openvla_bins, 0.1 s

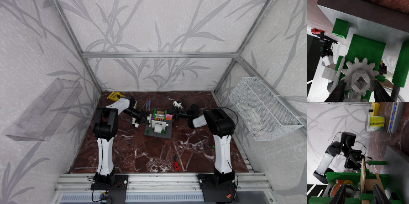R 109 78 826, -99 -11 7, -1 61 79, 44. L -33 134 791, 85 49 18, 13 -54 83, 45. Camera 800, 0 -64 -77

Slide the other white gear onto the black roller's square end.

128 128 128 128 128 128 109 126 127 128 129 128 128 124
